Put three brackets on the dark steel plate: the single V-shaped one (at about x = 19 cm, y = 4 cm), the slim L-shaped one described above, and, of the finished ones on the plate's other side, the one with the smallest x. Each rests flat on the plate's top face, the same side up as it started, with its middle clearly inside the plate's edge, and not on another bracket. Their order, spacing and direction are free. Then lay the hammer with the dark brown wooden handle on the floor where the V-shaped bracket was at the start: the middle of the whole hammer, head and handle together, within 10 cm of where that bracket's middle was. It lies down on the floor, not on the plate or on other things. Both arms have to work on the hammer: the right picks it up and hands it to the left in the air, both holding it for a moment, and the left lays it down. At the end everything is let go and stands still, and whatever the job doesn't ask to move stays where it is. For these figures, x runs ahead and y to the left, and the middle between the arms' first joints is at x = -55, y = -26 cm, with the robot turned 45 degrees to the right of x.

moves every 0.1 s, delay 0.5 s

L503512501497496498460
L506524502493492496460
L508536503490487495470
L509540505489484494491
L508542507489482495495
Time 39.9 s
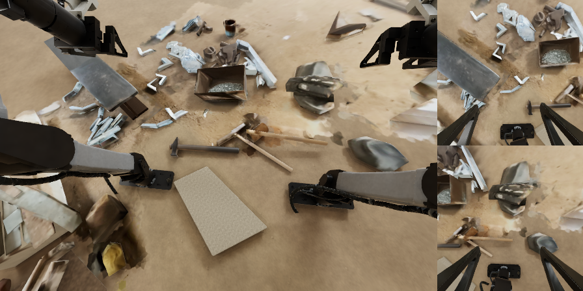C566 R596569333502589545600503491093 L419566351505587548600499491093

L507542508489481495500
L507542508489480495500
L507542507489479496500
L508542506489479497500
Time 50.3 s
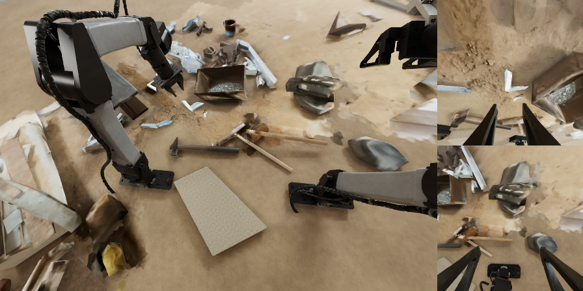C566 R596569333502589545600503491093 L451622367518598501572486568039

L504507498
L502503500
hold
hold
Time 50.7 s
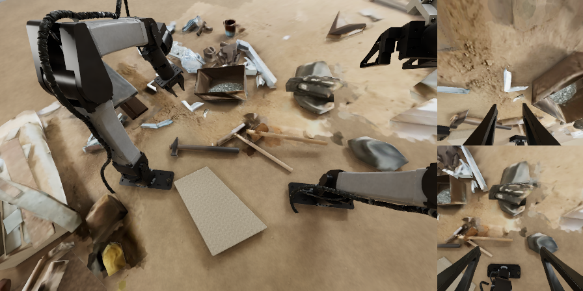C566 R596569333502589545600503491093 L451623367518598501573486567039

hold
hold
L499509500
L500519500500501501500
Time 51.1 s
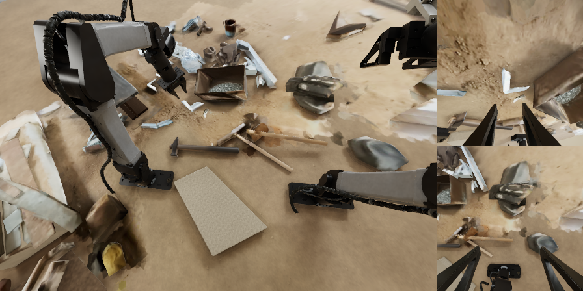C566 R596569333502589545600503491093 L453625367520598499574486565039

L501529501
L501533503
L502530505
L502525507503501500500
L502518508503501500500
L501514508503501500500
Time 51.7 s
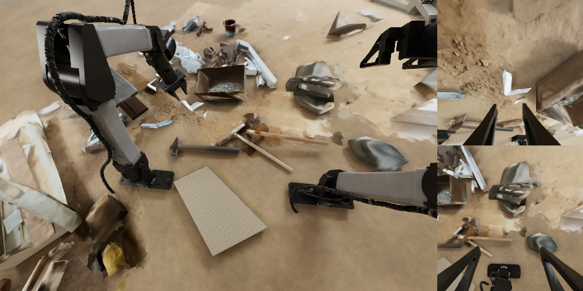C566 R596569333502589545600503491093 L453629366520598498574486565039

L501508506
L500505504
L500502503502500500484
L500502502501500500484
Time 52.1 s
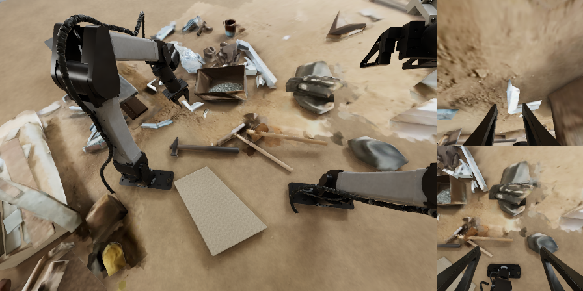C566 R596569333502589545600503491093 L453639366520598496575488565039

L500501501500500500492
hold
hold
hold
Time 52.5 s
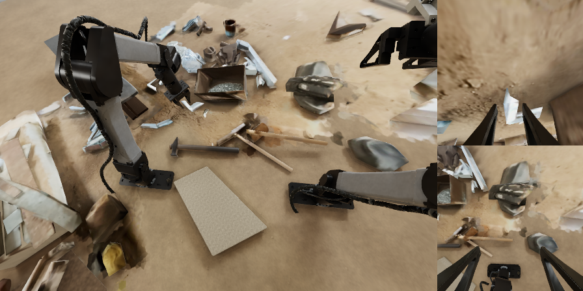C566 R596569333502589545600503491093 L453641367520598498575486564039

L500500501501500500482
L500499502501500500482
L500499501501500500489
L500499501500500500490
L500499501500500500490
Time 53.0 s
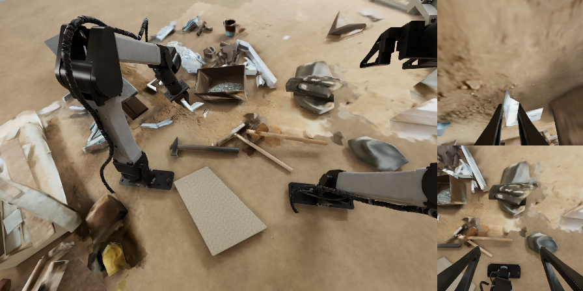C566 R596569333502589545600503491093 L453642367520598498575486564024

L495491496
L489484492
L481471487500498501490
L473458482500497501490
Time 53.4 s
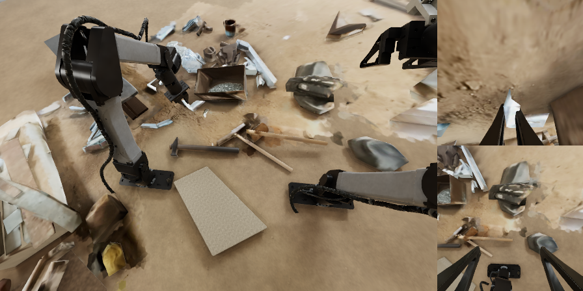C566 R596569333502589545600503491093 L453642367520598498575486564017

L464446485500491501490
L459441486498486501490
L457440489496482502490
L458438492495480502490
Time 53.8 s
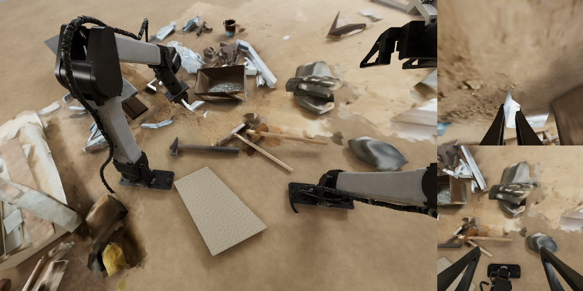C566 R596569333502589545600503491093 L453642367520598498576486564017

L459438491495478502490
L459438487494477502490
L463445484493479502490
L468450484493481502490
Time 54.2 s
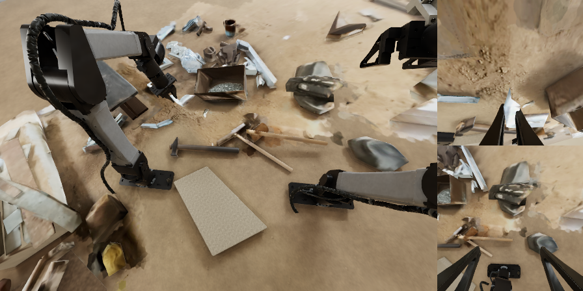C566 R596569333502589545600503491093 L443627364520598500570486570017

L480467483494487502490
L490483484494492502490
L495495485494495502490
L496496489496497502490
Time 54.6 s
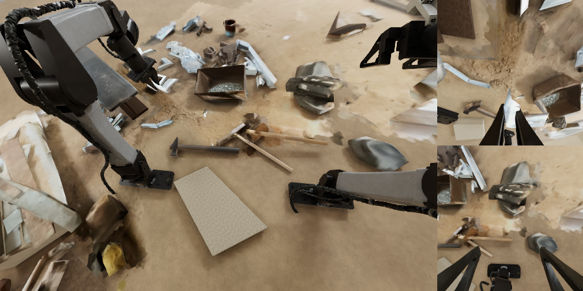C566 R596569333502589545600503491093 L430610366520598503554487583017

L496496492497497502490
L496496494498497502490
L497496495
L497496498
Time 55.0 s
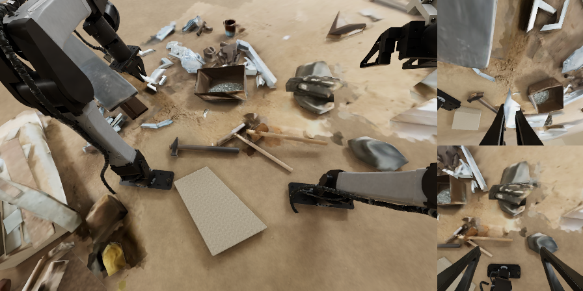C566 R596569333502589545600503491093 L424600364519598502544489589017

L498496499
L498496500
L499496501
L499496501
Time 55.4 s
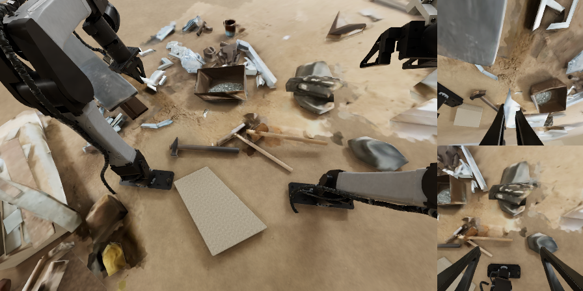C566 R596569333502589545600503491093 L424601362518598499543493590017

L500497501
L500498500
hold
hold
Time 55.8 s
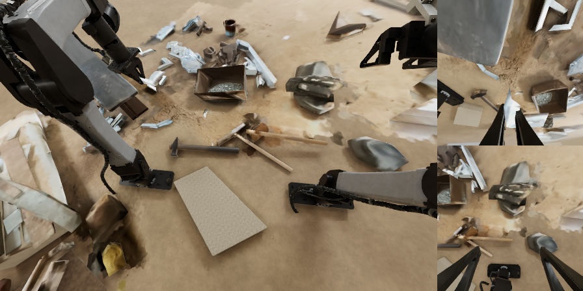C566 R596569333502589545600503491093 L424600362517598499542494591017

hold
hold
L489501498500495500490
L477501496499489500490
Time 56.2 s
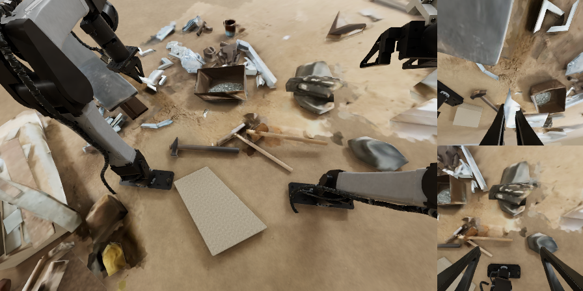C566 R596569333502589545600503491093 L423599362517599500541493591016

L465501494499484501490
L461502492498481501490
L461504491498480501490
L462505491497480501490
L462505491497480501490
L461505491497480501490
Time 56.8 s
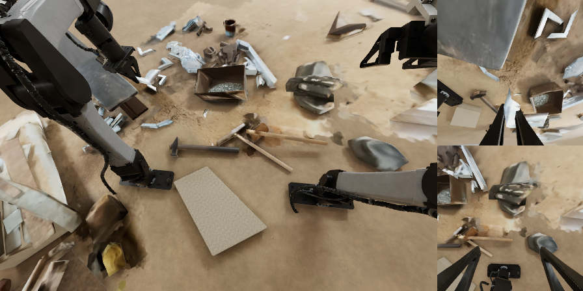C566 R596569333502589545600503491093 L419599362517599502535492593016

L461507492497480501490
L460508494497480501490
L466517496496483500490
L472526499495486499490
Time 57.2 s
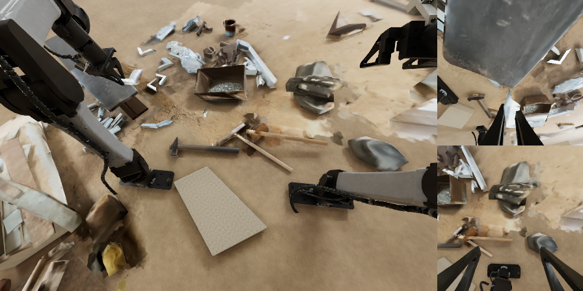C566 R596569333502589545600503491093 L405599359515599505514493599016

L484531501495491498490
L492532503495496498490
L498527503496498498490
L498522504497499499490
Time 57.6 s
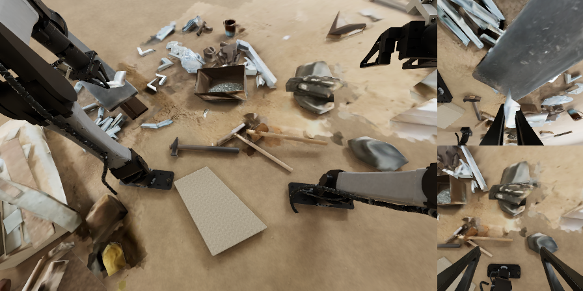C566 R596569333502589545600503491093 L392598356513599507493494600016

L499518503497499499519
L499516502497500499519
L500515501497500499515
L500515501496500499500
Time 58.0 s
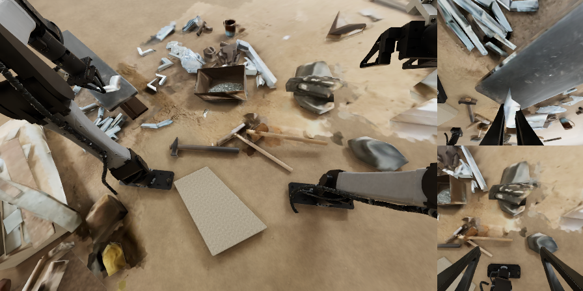C566 R596569333502589545600503491093 L387603355513599506483497599016

L500515501496500498500
L500513501497500499500
L501497500500500500500
L502480500503500502500
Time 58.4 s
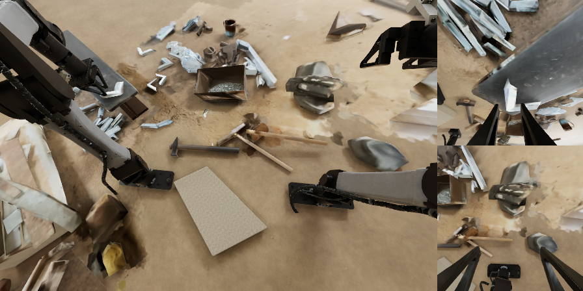C566 R596569333502589545600503491093 L387604355513599506483496598034

L510467497505499502500
L519458494506498502500
L533462487505496500510
L543470484503496499510
